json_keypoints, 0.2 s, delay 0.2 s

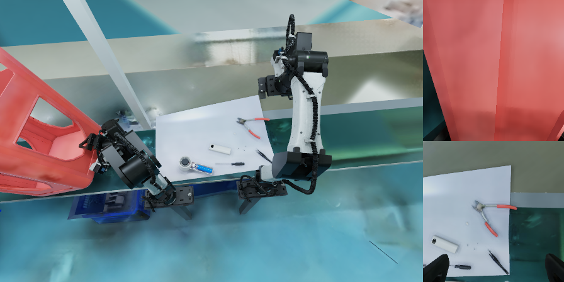R 270 -237 980, 47 2 -88, 2 -100 -1, 94. L 201 504 797, 6 96 -29, -1 29 96, 81. Camera -192 24 1510, 47 -3 -88, -10 -100 -2
{"right": {"points": [214.1, -239.5, 1085.6, 269.3, -180.4, 980.2, 271.1, -294.3, 978.8]}, "left": {"points": [194.2, 389.7, 831.7, 200.4, 519.0, 845.5, 201.7, 489.9, 748.8]}}

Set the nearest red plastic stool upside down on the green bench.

{"right": {"points": [214.0, -239.5, 1085.7, 269.3, -180.4, 980.3, 271.1, -294.4, 979.0]}, "left": {"points": [195.2, 380.6, 801.0, 203.8, 503.6, 811.4, 202.7, 493.9, 751.7]}}
